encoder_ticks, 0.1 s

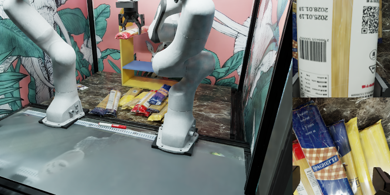R joints 23 -36 1 -169 -4 139 7, 309 -180 203, 12 0 -99, -43 -90 -5, 85. L joints -39 -36 -7 -134 -3 101 90, 248 27 421, 4 -1 -100, 0 100 -1, 75. Camera -897 -459 598, 86 30 -41, 33 -94 0
2308,1642,2055,124,2004,3635,2125,85,1599,1636,1966,519,2015,3195,3069,75

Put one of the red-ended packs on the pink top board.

2335,1669,2048,115,2001,3679,2076,85,1606,1669,1975,588,2027,3157,3084,35
